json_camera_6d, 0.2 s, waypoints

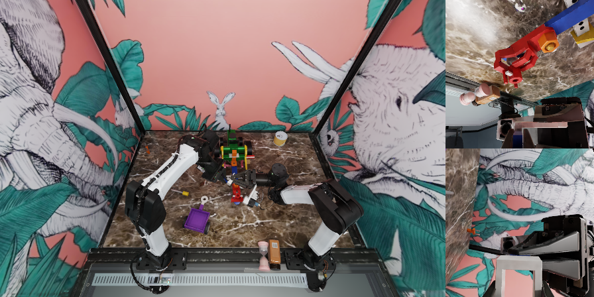R 43 130 771, -100 -4 -5, 6 -39 -92, 32. L 7 135 764, 54 64 54, 53 -76 37, 6. Camera 880, 2 -63 -77
{"right": {"position": [0.043, 0.130, 0.771], "rotation": [-0.022, 0.918, -0.397, 0.061, -0.395, -0.917], "gripper": 0.032}, "left": {"position": [0.007, 0.135, 0.764], "rotation": [-0.651, -0.088, 0.754, 0.532, -0.761, 0.371], "gripper": 0.006}}

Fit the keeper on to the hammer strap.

{"right": {"position": [0.044, 0.130, 0.771], "rotation": [-0.023, 0.915, -0.403, 0.065, -0.400, -0.914], "gripper": 0.050}, "left": {"position": [0.007, 0.135, 0.765], "rotation": [-0.648, -0.090, 0.756, 0.536, -0.760, 0.368], "gripper": 0.000}}
